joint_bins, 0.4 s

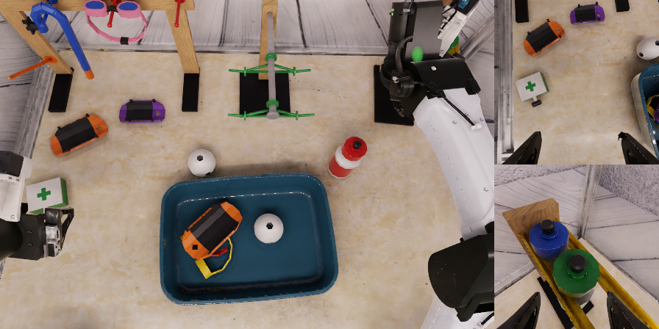R joints 8 125 118 -37 44 29, 574 -346 235, 61 -62 -50, -69 -72 6, 67. L joints 9 60 65 -63 7 12, 255 327 224, 54 -4 -84, -8 -100 0, 79. Camera 154 -4 754, 34 1 -94, 2 -100 0

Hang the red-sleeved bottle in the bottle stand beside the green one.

142 94 100 119 121 126 185 128 128 128 128 128 128 217
